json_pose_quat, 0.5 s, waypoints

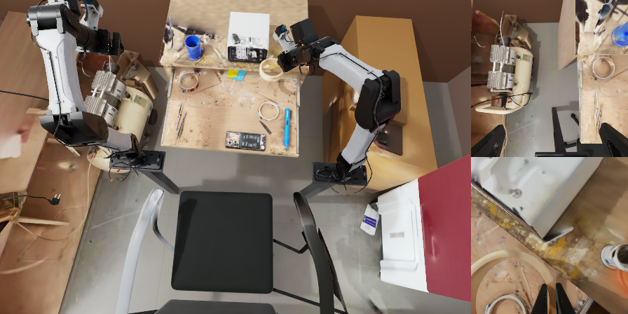R 396 -136 155, 43 37 -82, 61 -79 -3, 10. L 277 445 313, 45 1 -89, 0 -100 -1, 95. Camera -267 4 985, 30 1 -95, 7 -100 1
{"right": {"position": [0.396, -0.136, 0.155], "rotation": [0.112, -0.904, -0.305, -0.277], "gripper": 0.010}, "left": {"position": [0.277, 0.445, 0.313], "rotation": [0.005, -0.972, -0.001, -0.233], "gripper": 0.095}}

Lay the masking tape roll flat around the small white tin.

{"right": {"position": [0.469, -0.226, 0.167], "rotation": [0.085, -0.916, -0.186, -0.345], "gripper": 0.000}, "left": {"position": [0.277, 0.444, 0.313]}}
